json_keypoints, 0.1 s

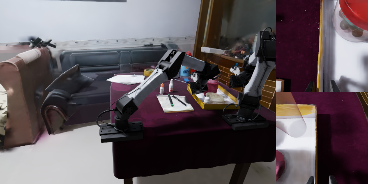R 271 -430 84, 67 -5 -74, -14 -99 -5, 21. L 294 -188 40, 59 -9 -80, -12 -99 2, 23. Camera -588 315 458, 91 -12 -40, -13 -99 0
{"right": {"points": [191.2, -424.2, 172.8, 274.2, -409.9, 84.8, 268.5, -450.9, 82.6]}, "left": {"points": [223.2, -177.4, 136.3, 291.4, -209.0, 40.4, 296.3, -166.6, 39.4]}}

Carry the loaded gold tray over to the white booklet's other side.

{"right": {"points": [169.0, -420.2, 209.2, 249.1, -398.7, 119.8, 244.6, -440.9, 115.8]}, "left": {"points": [205.0, -169.9, 207.0, 274.9, -202.3, 112.6, 279.6, -160.1, 111.1]}}
